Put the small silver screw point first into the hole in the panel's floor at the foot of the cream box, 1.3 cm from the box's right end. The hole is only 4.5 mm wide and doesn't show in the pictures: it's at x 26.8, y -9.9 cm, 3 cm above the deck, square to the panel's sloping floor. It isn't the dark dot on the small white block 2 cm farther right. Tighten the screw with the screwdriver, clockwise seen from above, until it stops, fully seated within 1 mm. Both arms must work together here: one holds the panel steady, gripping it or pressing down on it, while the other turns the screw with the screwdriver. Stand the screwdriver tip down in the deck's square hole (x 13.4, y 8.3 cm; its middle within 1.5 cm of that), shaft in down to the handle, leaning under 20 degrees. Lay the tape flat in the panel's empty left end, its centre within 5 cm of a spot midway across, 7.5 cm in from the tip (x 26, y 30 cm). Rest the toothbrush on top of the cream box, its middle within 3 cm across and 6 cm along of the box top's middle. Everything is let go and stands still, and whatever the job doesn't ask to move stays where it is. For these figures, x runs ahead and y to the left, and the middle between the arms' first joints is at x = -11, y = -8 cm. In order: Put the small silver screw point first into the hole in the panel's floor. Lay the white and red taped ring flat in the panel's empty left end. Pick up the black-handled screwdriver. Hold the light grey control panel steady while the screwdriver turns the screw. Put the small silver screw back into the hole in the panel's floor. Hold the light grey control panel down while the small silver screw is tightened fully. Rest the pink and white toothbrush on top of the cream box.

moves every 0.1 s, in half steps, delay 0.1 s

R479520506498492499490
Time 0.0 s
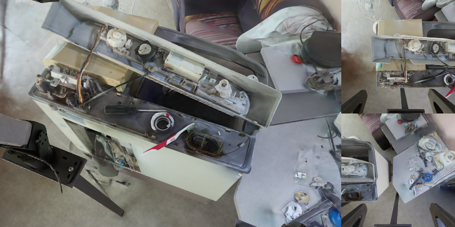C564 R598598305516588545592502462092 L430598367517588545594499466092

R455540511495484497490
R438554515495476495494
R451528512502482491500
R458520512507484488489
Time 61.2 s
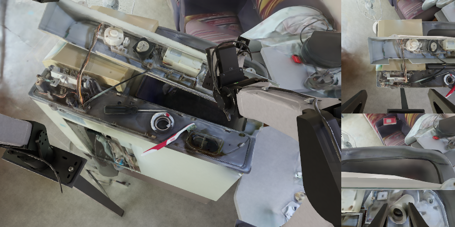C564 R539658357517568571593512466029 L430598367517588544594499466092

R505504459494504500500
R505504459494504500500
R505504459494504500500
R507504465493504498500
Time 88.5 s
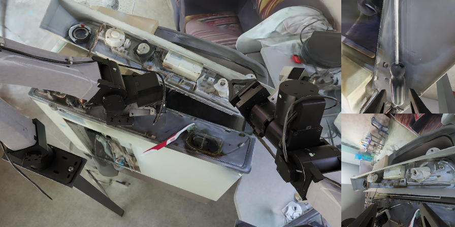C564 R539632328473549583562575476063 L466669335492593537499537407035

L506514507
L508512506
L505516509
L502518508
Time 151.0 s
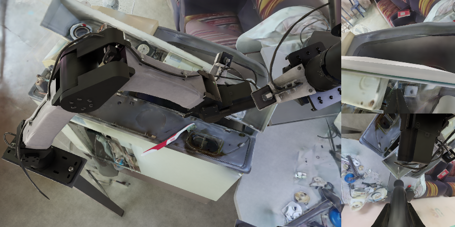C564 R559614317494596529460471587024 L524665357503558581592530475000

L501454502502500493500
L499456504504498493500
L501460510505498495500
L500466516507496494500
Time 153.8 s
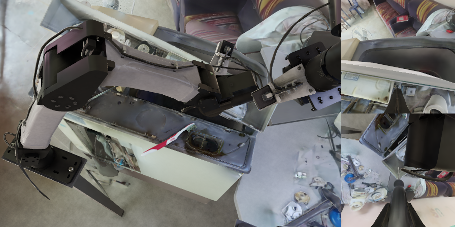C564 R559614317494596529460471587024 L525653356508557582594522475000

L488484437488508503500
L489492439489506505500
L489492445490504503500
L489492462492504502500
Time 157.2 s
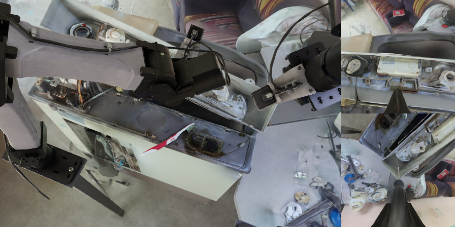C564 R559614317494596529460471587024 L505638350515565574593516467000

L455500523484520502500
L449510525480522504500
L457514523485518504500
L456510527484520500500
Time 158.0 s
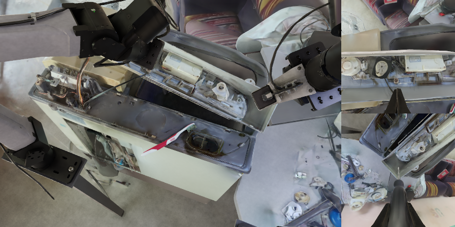C564 R558614317493595529460471587024 L485633361522577560589509455000

R446506538514484519490 L451528539477534494500
R441510542514484521490 L475540538482532495500
R438508546517484522490 L499550534486528496500
R438516553516484520490 L525556528493524496500
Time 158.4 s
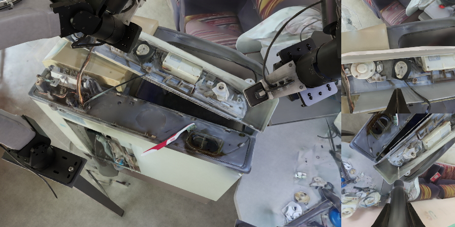C564 R553614321486593534458464583024 L474635369527582551586503449000

R439524557514486521490 L538564531495520495500
R444528559513488517490 L530554527497514497500
R448530558511492516490 L519538522501510496500
R450530558511494516490 L513526515501506496500
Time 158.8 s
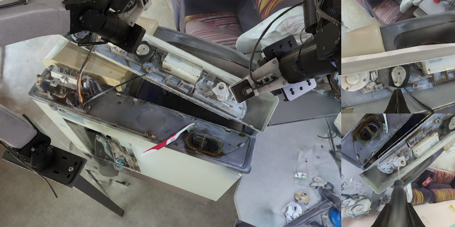C564 R546618327478590537455457578024 L477640372530583546582501443000

R452530557511494516490 L510526512501506496500
R457530554508496514490 L507528510
R460528551508496512490 L507528509
R466526543507498510490 L507524509
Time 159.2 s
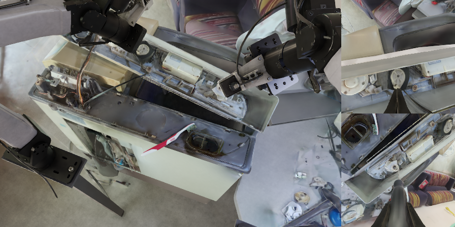C564 R542622333474589539454454576024 L478640372532583546582501442000

R470526535505498511490 L506514507
R476518525505498509490 L506504507
R477516523503498510490 L503500503
R479516521502498508490
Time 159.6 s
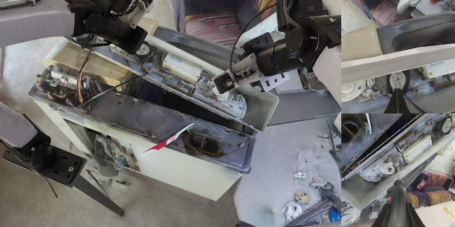C564 R540626338473587540455452575024 L478643373533583545581500441000

R479520521502498508490
R478524519500498508490 L498502499
R478524519500498508490
R476522519500498508490
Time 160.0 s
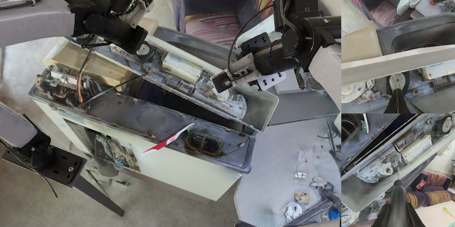C564 R539627339473587541455451574024 L479643373534582546580500441000

R478518517500498508490
R479514512500498508490
R482510509500500506490
R481508507500500506490
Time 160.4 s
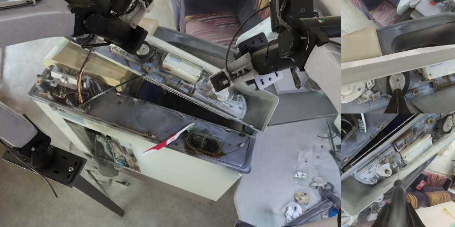C564 R539629341472587541455451574024 L479643373534582546580500441000

R483508507500498506490
R486508508500498506490
R487508506
R490506503
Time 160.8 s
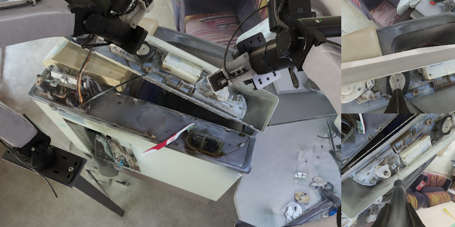C564 R538630341472587541455450574024 L479643373534582546580500441000

R492502502
hold
hold
hold
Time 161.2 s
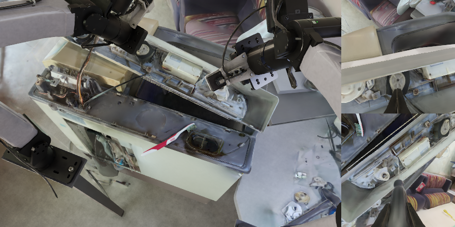C564 R536630342470586541456450574024 L478643373534582546580500441000

hold
hold
hold
R501500502 L502508506498498501500
R499500504 L503516512497498503500
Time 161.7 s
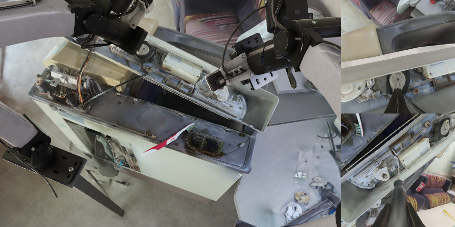C564 R536631342469586540456450574024 L478643373533583545580500441000

R498500509 L505524517495496504500
R499500511 L508520523495496504500
R497496513 L510510522498498501500
R498492515 L512502520500498500500
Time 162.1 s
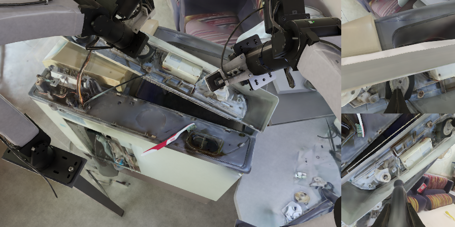C564 R536632342470587539456451575024 L478649374529586541581501441000

R497488518 L510500512500500500500
R497484519 L508508508498500501500
R499482517 L505508505
R499480519506500500490 L503512503497498503500
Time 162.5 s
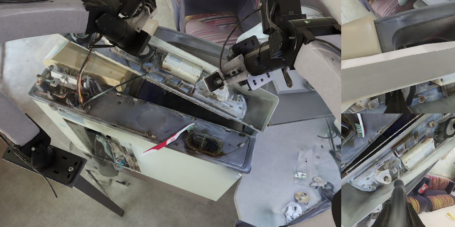C564 R536634343470588538455452576024 L479650375529587540581500442000

R499480519506500500490 L503518503
R499480519506500500490 L502520501495500504500
R499482517 L500520500495500504500
R497480519 L498520499495500504500
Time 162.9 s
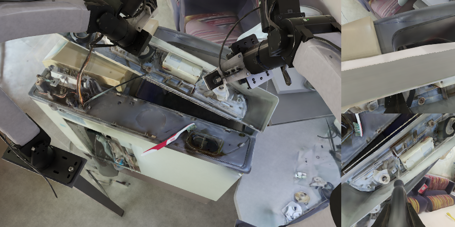C564 R535634344470588538455452575024 L479650376529587540581500441000

R498480521 L497520497495498504500
R498482521 L497520497495498505500
R499482517 L497520497495498505500
R498480515 L497520497495500505500
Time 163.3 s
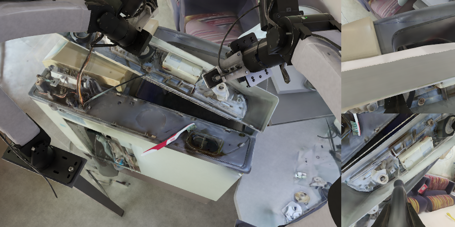C564 R535634345470588538455452575024 L479650376529587540581500441000

R497478513506500500490 L495518497495500505500
R497478513506500500490 L494518493497498505500
R499480513 L492518494495498505500
R499480513 L492518494495498505500
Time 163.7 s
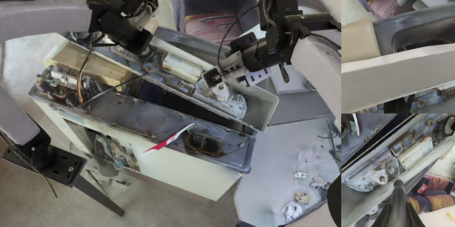C564 R535634346469587538455452575024 L480651377529587540581500441000

R500484508 L492518494495498505500
R501492504 L492518494495498505500
L492518494495498505500
L492518494495498505500
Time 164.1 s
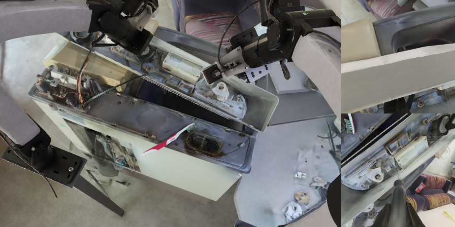C564 R535632347469586540455450574024 L480651377529587540581500441000

L492518494495498505500
L492518494495498505500
L492518494497498505500
R500502500 L492518494497498505500
R500504500 L492518494495498505500
R499506502 L492518494495498505500
R499508502498500499490 L492518494495498505500
R497510505 L492518494495498505500
R497510505 L492518494495498505500
R499510502498500499490 L492518494497498505500
R499510502 L492518494495498505500
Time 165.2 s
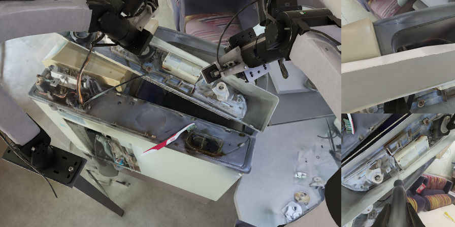C564 R534633348469587539455451574024 L480651377529587540581500441000

R499510504498500499490 L492518494495498505500
R497508505 L492518494495498505500
R499506504 L492518494497498505500
R499504502 L492518494497498505500
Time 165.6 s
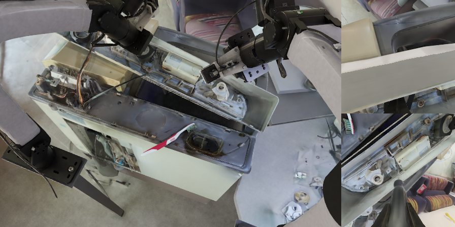C564 R534634348469587538455451575024 L480651377529587540581500441000

L492518494495498505500
L492518494495498505500
L492518494497498505500
L492518494495498505500
L492518494495498505500
L492518494495498505500
L492518494495498505500
L492518494495498505500
L492518494495498505500
L492518494495498505500
L492518494495498505500
L492518494497498505500
R501502502 L492518494495498505500
R499504502498500501490 L492518494495498505500
R499504502 L492518494495498505500
R499504502 L492518494495498505500
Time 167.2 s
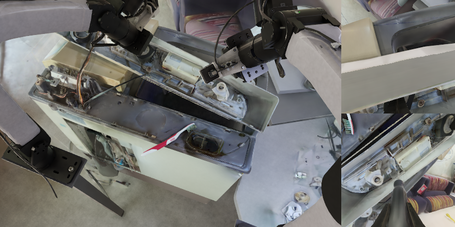C564 R534635349469588537455452575024 L480651377529587540581500441000

R498504501 L492518494495498505500
L492518494495498505500
L492518494495498505500
L492518494497498505500
L492518494497498505500
L492518494495498505500
L492518494495498505500
L492518494495498505500
L492518494497498505500
L492518494497498505500
L492518494495498505500
L492518494495498505500
L492518494495498505500
L492518494495498505500
R498500499 L492518494497498505500
R496500499500498500490 L492518494497498505500
R496500499 L492518494495498505500
R495500497 L492518494495498505500
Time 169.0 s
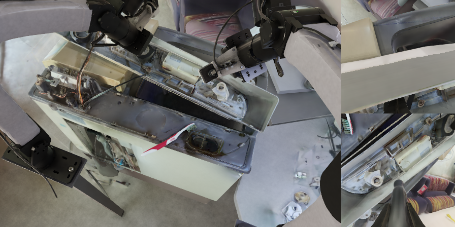C564 R533636349469588537455452575024 L480651377529587540581500441000

R496500499 L492518494495498505500
R496500499 L492518494495498505500
L492518494495498505500
L492518494495498505500
L492518494495498505500
L492518494495498505500
L492518494497498505500
L492518494497498505500
L492518494495498505500
L492518494495498505500
L492518494495498505500
L492518494497498505500
L492518494497498505500
L492518494495498505500
L492518494495498505500
R501498498 L492518494497498505500
L492518494495498505500
R503500495 L492518494495498505500
R503500495 L492518494495498505500
R504500493 L492518494497498505500
R504500493 L492518494495498505500
R506500490 L492518494495498505500
R506500490 L492518494497498505500
R507500488 L492518494495498505500
R509500487 L492518494495498505500
R508502485498500501490 L492518494495498505500
R510502485 L492518494497498505500
R510502485 L492518494497498505500
R510502485 L492518494495498505500
R508502485 L492518494495498505500
R508502483 L492518494495498505500
R508502483 L492518494497498505500
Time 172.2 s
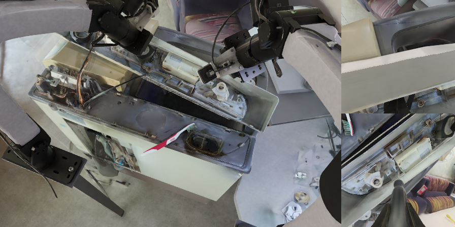C564 R533636349469588537454452575024 L480651377529587540581500441000

R506500484 L492518494497498505500
R504500486 L492518494495498505500
R506500490 L492518494495498505500
R504500493 L492518494497498505500
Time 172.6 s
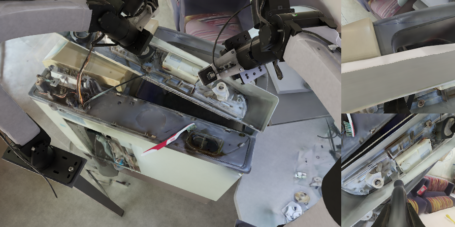C564 R533636348469587537454452575024 L480651377529587540581500441000

R504500493 L492518494495498505500
R503498495 L492518494495498505500
R503500497 L492518494497498505500
L492518494497498505500
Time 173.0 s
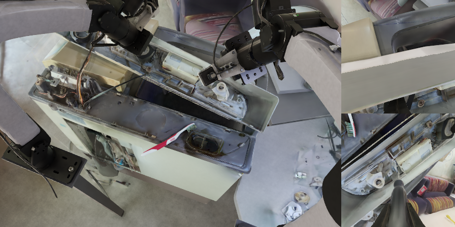C564 R533636347469588537454452575024 L480651377529587540581500441000

L492518494495498505500
L492518494495498505500
R502498499 L492518494497498505500
R502496499 L492518494495498505500
R501494498 L492518494495498505500
R501492498502502499490 L492518494497498505500
R502490499 L492518494495498505500
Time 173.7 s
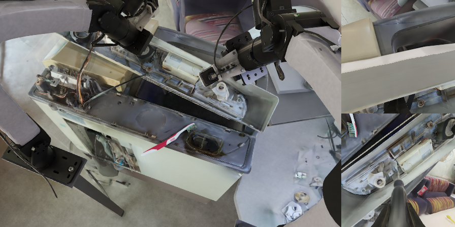C564 R533636347469588536454453575024 L480651377529587540581500441000

R502488499 L492518494495498505500
R502490501504502499490 L492518494495498505500
R502490501 L492518494495498505500
R502490501 L492518494495498505500
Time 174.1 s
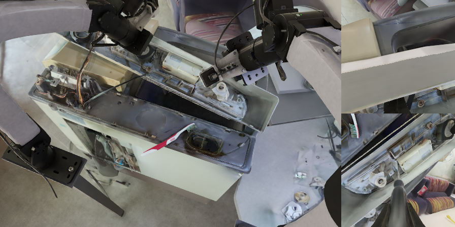C564 R533635346469588536454452575024 L480651377529587540581500441000

R500492500504500499490 L492518494495498505500
R499494498 L492518494495498505500
R499496496 L492518494497498505500
R497498497 L492518494497498505500
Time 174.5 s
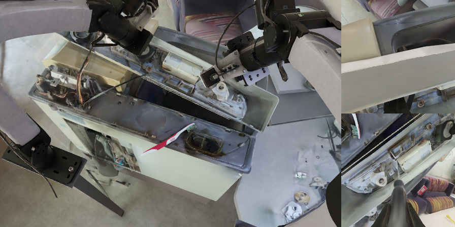C564 R533634345469588536454452575024 L480651377529587540581500441000

R496498499 L492518494495498505500
R494498500 L492518494497498505500
R494498500 L492518494495498505500
R493498498504498499490 L492518494495498505500
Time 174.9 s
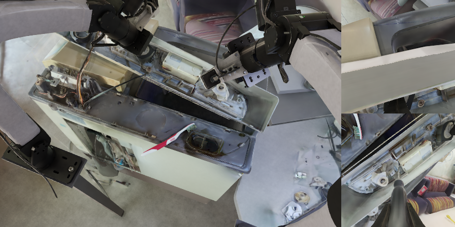C564 R533634344469588536454453575024 L480651377529587540581500441000

R494496500 L492518494495498505500
R492496500 L492518494495498505500
R490496501 L492518494495498505500
R490498503 L492518494497498505500
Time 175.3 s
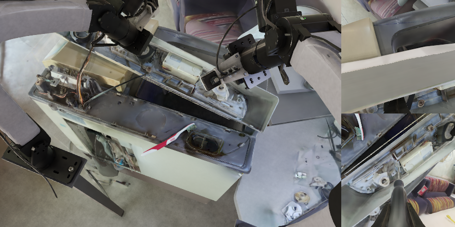C564 R534634343469588536454453575024 L480651377529587540581500441000

R491498505 L492518494497498505500
R491496507 L492518494495498505500
R491496505 L492518494495498505500
R491496507 L492518494495498505500
R491496507 L492518494495498505500
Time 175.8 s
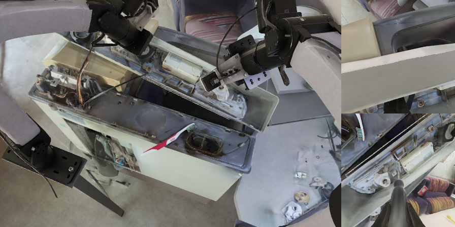C564 R533634342468588536454453575024 L480651377529587540581500441000

R494496508 L492518494497498505500
R498496509 L492518494497498505500
R501496510 L492518494495498505500
R502496508 L492518494495498505500
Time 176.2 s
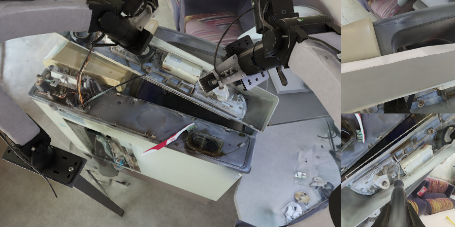C564 R532634342468588536453452574024 L480651377529587540581500441000

R502498506 L492518494495498505500
R501498504 L492518494495498505500
L492518494495498505500
L492518494497500505500
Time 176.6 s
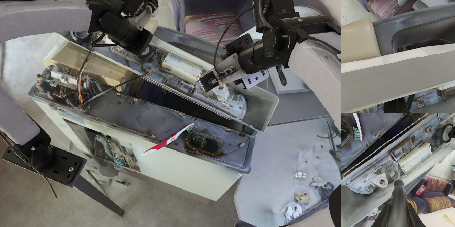C564 R532633343468587537453451574024 L480651377529587540581500441000

L492518494495498505500
L492518494495498505500
R500502500 L492518494497498505500
R498502501 L492518494497498505500
R497504503 L492518494495498505500
R497504503498498501490 L492518494495498505500
R497504503 L492518494495498505500
R497506505 L492518494495498505500
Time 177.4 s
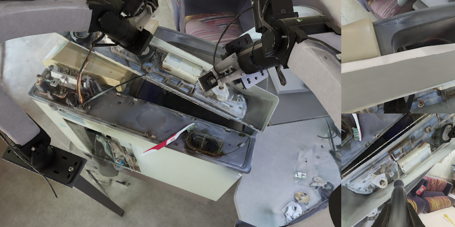C564 R532633343469587538453451574024 L480651377529587540581500441000

R497508505 L492518494495498505500
R497508505 L492518494497498505500
R496510507 L492518494495498505500
R496512507496498499490 L492518494495498505500
R496514507 L492518494495498505500
R496516507 L492518494495498505500
R496516509 L492518494497500505500
R496518509494498500490 L492518494497498505500
R496518509 L492518494495498505500
R496518509 L492518494495498505500
R498518509 L492518494495498505500
R498518509 L492518494497498505500
R498514509 L492518494497498505500
R498504507 L492518494495498505500
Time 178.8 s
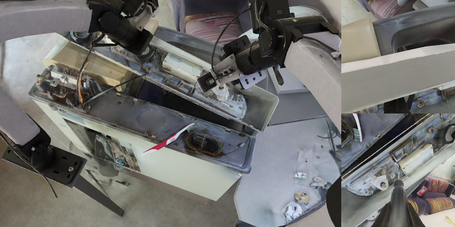C564 R532635344469588536453453574024 L480651377529587540581500441000

L492518494495498505500
L492518494497500505500
L492518494495498505500
L492518494495498505500
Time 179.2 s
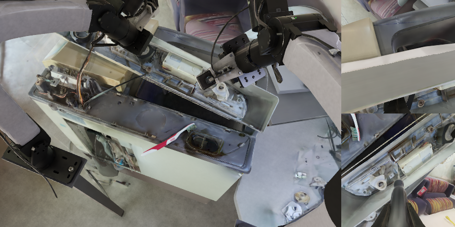C564 R531635345469588536453453574024 L480651377529587540581500441000

L492518494495500505500
L492518494495498505500
L492518494495498505500
L492518494495498505500
L492518494497498505500
L492518494495498505500
L492518494495500505500
R501502498 L492518494497498505500
L492518494497498505500
R502502499 L492518494495498505500
R502502499 L492518494495498505500
R502502499498502501490 L492518494495498505500
R504502499 L492518494497498505500
R504502499 L492518494497498505500
R506504500 L492518494495498505500
R506504500 L492518494495500505500
R508504500 L492518494495498505500
R508504500 L492518494497498505500
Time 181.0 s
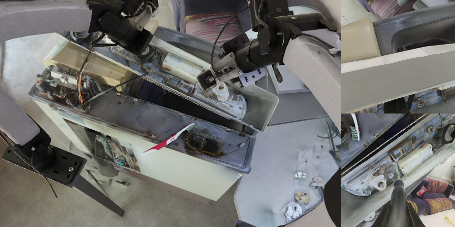C564 R531635345468588536452453574024 L480651377529587540581500441000

R511504501498504501490 L492518494497500505500
R511504501 L492518494495498505500
R511504501 L492518494495498505500
R513504501 L492518494495498505500
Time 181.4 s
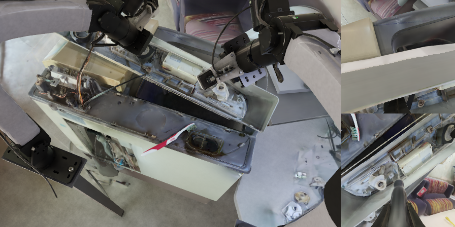C564 R532635345468588536453452574024 L480651377529587540581500441000

R513504501 L492518494497498505500
R513504501499504498490 L492518494495498505500
R513504501 L492518494495498505500
R511504501 L492518494497498505500
